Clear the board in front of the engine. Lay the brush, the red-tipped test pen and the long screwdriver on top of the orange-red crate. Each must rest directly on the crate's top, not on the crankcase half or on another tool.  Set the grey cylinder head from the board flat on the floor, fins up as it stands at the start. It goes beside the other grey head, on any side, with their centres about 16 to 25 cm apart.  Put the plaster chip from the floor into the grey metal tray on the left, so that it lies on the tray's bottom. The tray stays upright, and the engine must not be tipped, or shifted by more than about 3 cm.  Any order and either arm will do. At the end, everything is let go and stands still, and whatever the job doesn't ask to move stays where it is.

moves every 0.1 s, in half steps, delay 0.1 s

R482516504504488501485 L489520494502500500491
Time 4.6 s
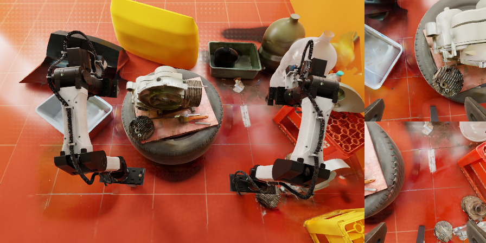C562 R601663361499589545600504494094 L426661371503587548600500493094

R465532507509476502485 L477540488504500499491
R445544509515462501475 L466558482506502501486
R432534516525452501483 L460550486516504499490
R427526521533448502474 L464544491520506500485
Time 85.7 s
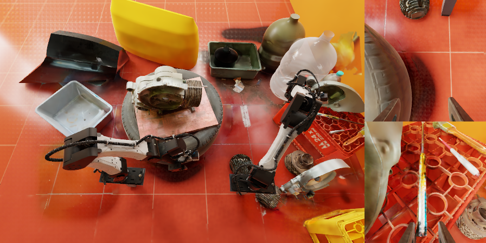C562 R681725382581552474473494404028 L508727314555584501503499400056

R469390518509500496500
R457376521511500494500
R449370522513500493500
R447370519513500491500
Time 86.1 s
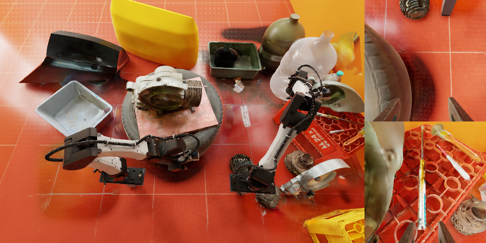C562 R678717383580553472473492404028 L508727314555584501503499400056

R463394509513502491500
R477418498511502492500
R489436494511502492500
R493440497512502489500
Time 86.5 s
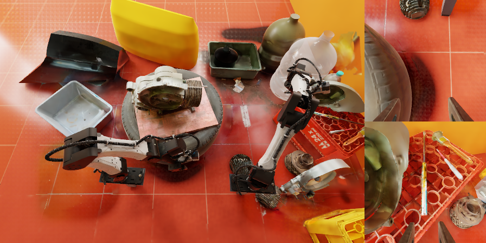C562 R673710385580553473473491404028 L508727314555584501503499400056

R494440499514502489500
R494440501514502489500
R496446501512502489500
R496462501507500493500
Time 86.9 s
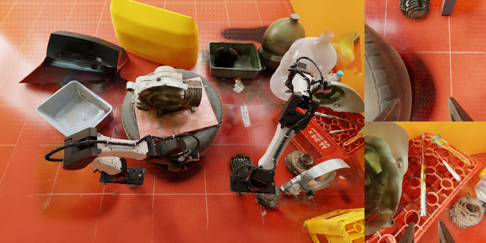C562 R673706385581553474472496404028 L508727314555584501503499400056

R498482500
hold
R500504500
R502506500
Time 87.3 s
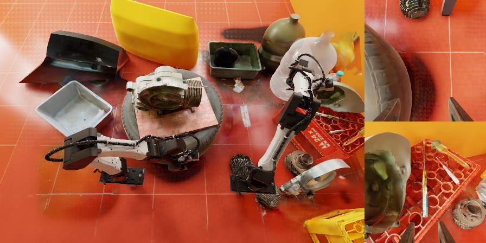C562 R673701385582552476472499404028 L508727314555584501503499400056

R500506500
R500506500
R500508500
R500508500
R500506500
R500508500
R500506500
R500506500
R500506500
R500506500
R500506500
R500506500
R500504502
R500504502
hold
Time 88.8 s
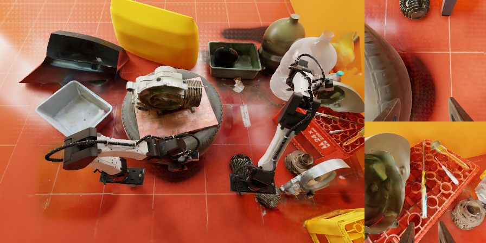C562 R673702385582551475472498404028 L508727314555584501503499400056

hold
hold
hold
hold
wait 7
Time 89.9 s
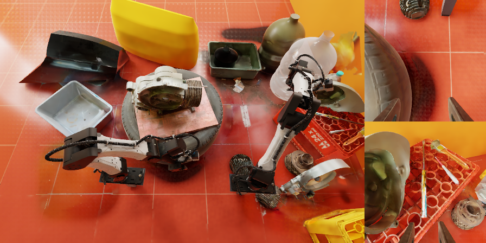C562 R673702385582551475472498404028 L508727314555584501503499400056

done
